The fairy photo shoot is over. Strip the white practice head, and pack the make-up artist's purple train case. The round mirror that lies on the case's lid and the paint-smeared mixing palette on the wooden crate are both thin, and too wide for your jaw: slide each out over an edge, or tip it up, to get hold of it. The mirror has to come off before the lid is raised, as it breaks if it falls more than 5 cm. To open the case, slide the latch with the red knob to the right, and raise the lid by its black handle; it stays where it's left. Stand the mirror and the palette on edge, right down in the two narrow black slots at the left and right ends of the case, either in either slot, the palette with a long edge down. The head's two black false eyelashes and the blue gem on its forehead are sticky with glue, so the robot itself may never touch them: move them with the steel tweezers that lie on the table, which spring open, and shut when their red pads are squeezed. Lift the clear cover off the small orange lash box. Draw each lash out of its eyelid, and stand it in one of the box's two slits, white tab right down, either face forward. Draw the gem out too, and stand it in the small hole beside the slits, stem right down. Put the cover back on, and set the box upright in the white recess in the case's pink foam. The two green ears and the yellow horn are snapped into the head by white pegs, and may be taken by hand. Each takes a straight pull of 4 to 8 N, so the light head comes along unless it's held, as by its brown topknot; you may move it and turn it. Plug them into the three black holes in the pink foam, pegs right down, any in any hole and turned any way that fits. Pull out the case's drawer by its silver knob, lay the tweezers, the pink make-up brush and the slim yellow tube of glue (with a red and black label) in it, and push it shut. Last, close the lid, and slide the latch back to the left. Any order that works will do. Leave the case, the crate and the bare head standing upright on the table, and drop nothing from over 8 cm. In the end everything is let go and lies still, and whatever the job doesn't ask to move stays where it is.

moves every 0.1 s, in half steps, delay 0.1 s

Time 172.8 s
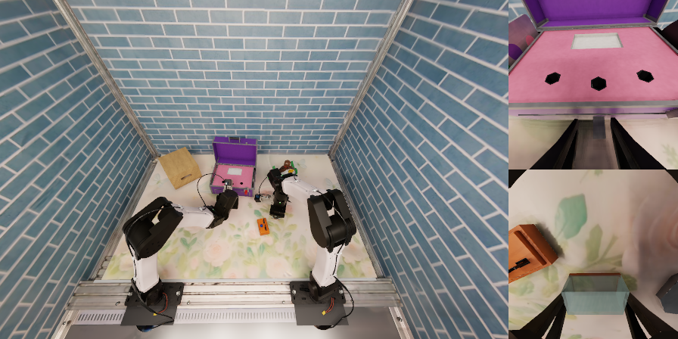C550 R533698349502600497523503597073 L473698368510554584599499489043

L507496507
L505494508
L503494507
L503494507
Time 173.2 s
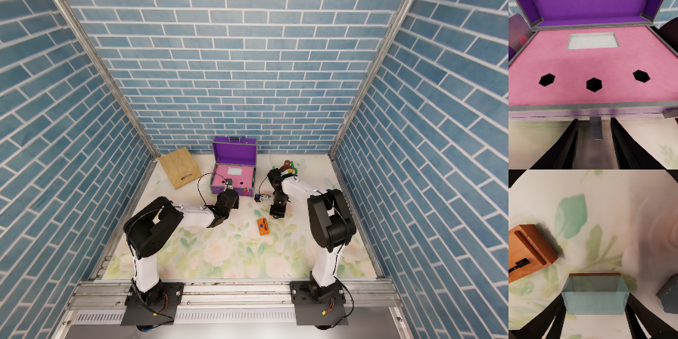C550 R533698349502600497523503597073 L473698368511555583599499488043

L501494506
L502494504
L502494504
L501496503
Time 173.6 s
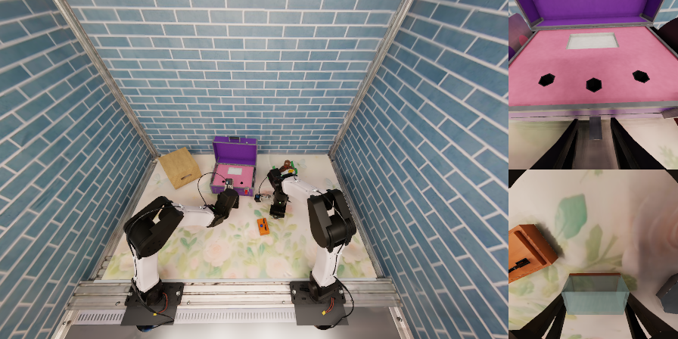C550 R533698349502600497523503597073 L474698368511555583599498487043

L501496503
L501496503
L501496503
L501496503
L502496501
L502496501
L502496501
L502496501
L502496501
L500484471
L496472443
R499472497 L479458422496500502500
R498442496 L459450409491498506500
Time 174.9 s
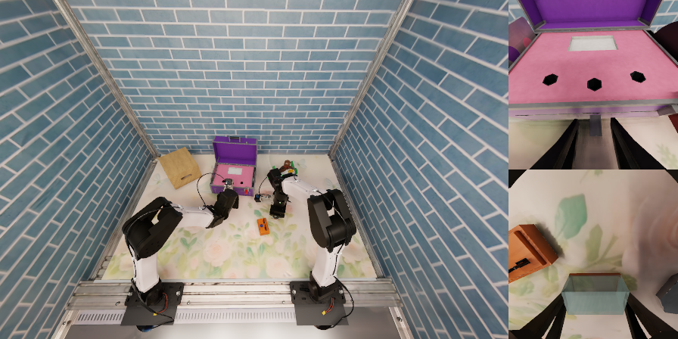C550 R533698349502600497523503597073 L474694365513552584599497486043

R486420484501492498500 L427450414481498514500
R477396476503484495500 L396462418472498525500
R458390451509468489500 L376474412462500530500
R445396426514454483500 L365484410455502533500
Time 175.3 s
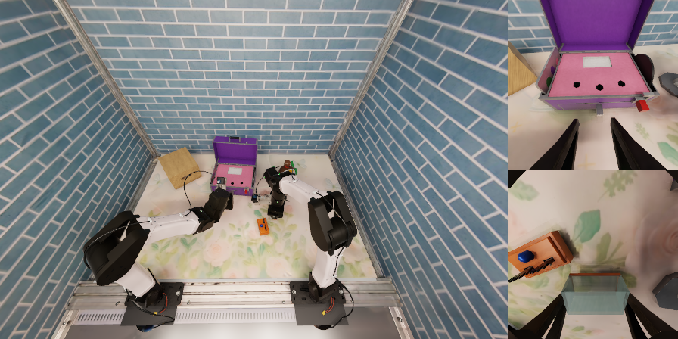C550 R528692346503600496517503598073 L467679359514551585599495487043

R442420410514448478500 L364496400451508532500
R447438409514446475500 L367506393446512532500
R480468439510464478500 L369510386445514526500
R506488468508480481500 L372508384445516522500
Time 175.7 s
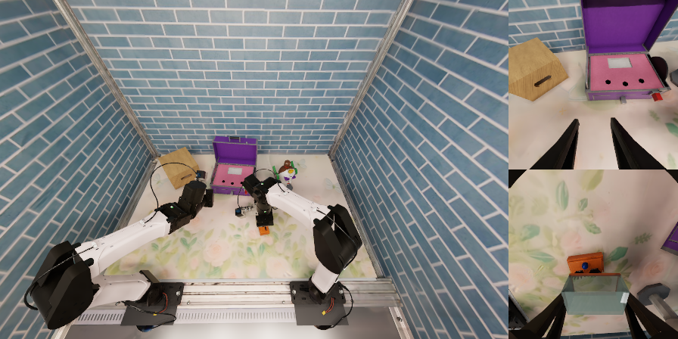C550 R512682332508600505489496599073 L447667352509560579599500488043

R524504496506492487500 L381502385449518517500
R525512509508498491500 L392498387452520512500
R517502514508498495500 L407504390453522506500
R511490519508498498500 L420512391456524502500
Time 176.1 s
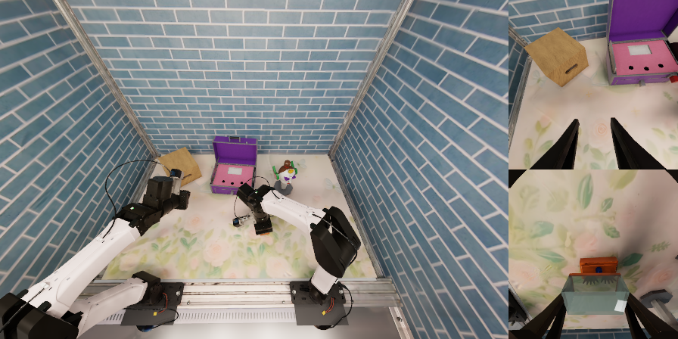C550 R512686327514599504483498599073 L426659343507569572599503488043

R509482520508498498500 L436516397458524499500
R510480518508498498500 L447518401463524495500
R511480516507498497500 L479522418468522494500
R512480515507498497500 L508528432473522494500
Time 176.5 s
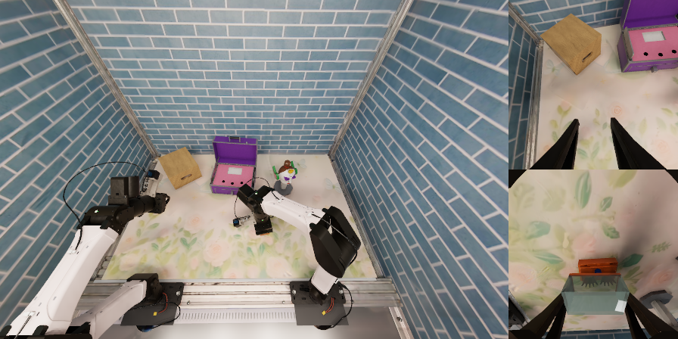C550 R512686328514599506483497598073 L410655335507576565599502486043

R508480513506498499500 L529530445477520495500
R506482509 L526528452480514494500
R505482508 L521524456482510495500
R503486507 L520522458483508494500
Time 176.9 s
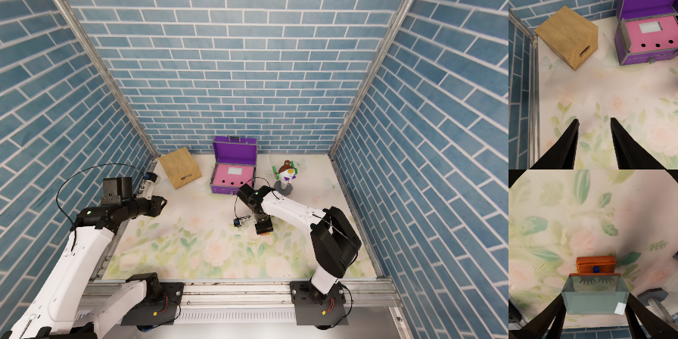C550 R513685328515599508481495598073 L409656333512578561598501480043

R501492503 L515520462484504495500
L512518470486502496500
L507518478489502498500
L501514487491500499500
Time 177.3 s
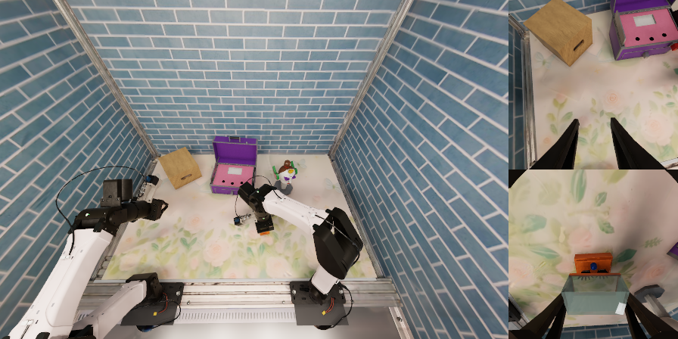C550 R513684329515599509481494598073 L411657329515581557597498477043

L499510494
L497508498
L497506501
L499504502
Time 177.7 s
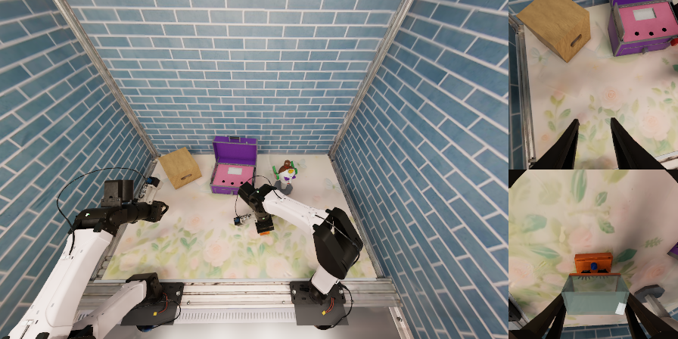C550 R513684329515599509481494598073 L412658327515582555597497477043

L499504502
L499504502
L497504501
hold
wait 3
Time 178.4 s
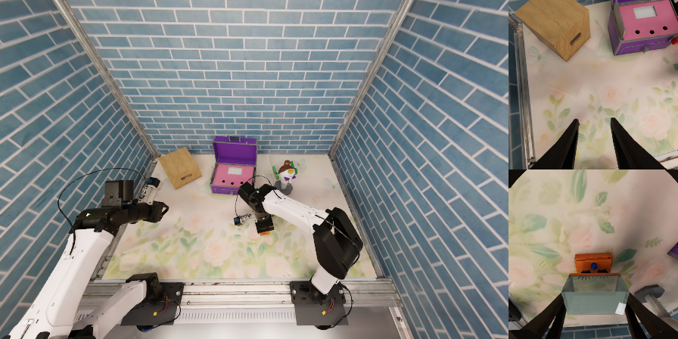C550 R513684329515599509481494598073 L412658327515583554597497477043

hold
R503506502
R507508504500502500500
R505516503
R505524503
R504530500
R503532502
R503528502
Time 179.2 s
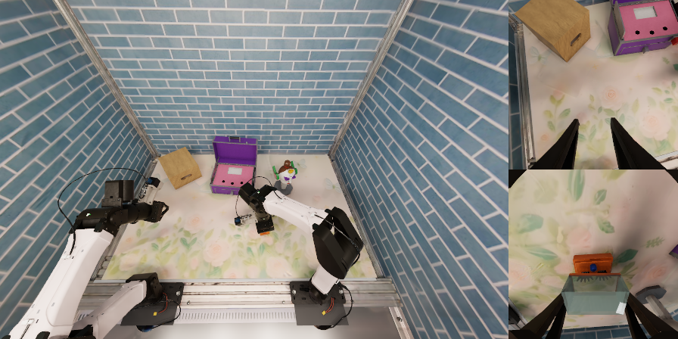C550 R513685329514599509482494598073 L412658327515582555597497477043

R502528501
R501532498
R502530497
R502532497
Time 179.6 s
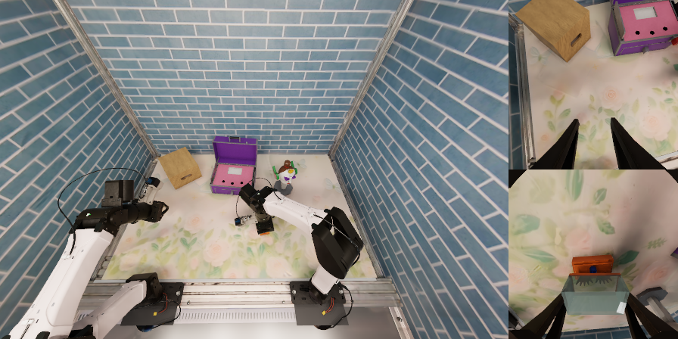C550 R513687330514599510482493598073 L412658327515582555597497477043

R502536494
R503532495
R503530495496500495500
R502524497
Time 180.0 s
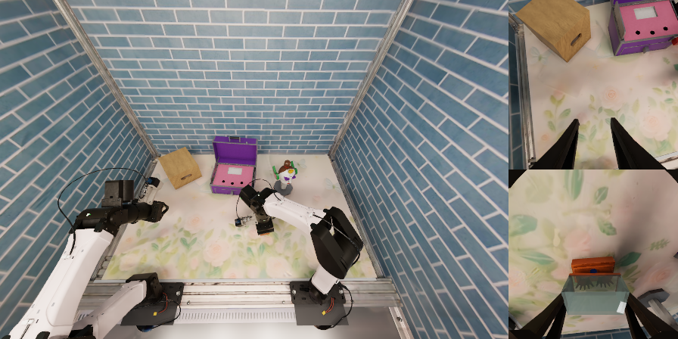C550 R514688330513599510482492598073 L412658327515582555597497477043

R503524495
R503524495496502495500
R503524495496502495500
R503520495
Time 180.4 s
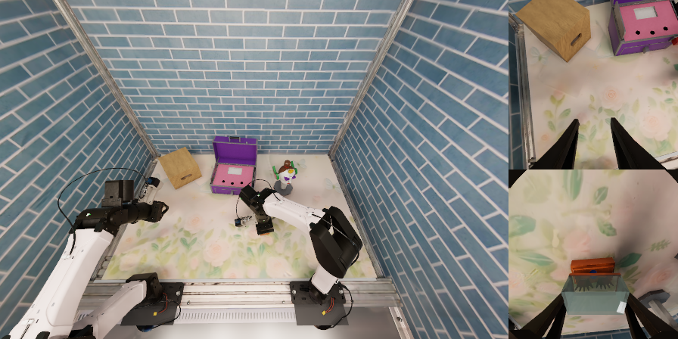C550 R513689330514599510482493598073 L412658327515582555597497477043

R502512497
hold
hold
hold
